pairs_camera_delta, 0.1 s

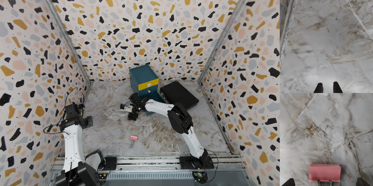R -84 174 920, -53 49 69, 10 -78 62, 74. L -346 197 765, -12 23 97, 96 -21 17, 11. Camera 877, -1 -64 -77

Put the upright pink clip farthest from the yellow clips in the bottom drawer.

R: position x=-10 y=+22 z=+27 rotation rx=-1.1 ry=+2.2 rz=+0.0 grip=+1 | L: rotation rx=+0.1 ry=+0.0 rz=+0.0 grip=-1
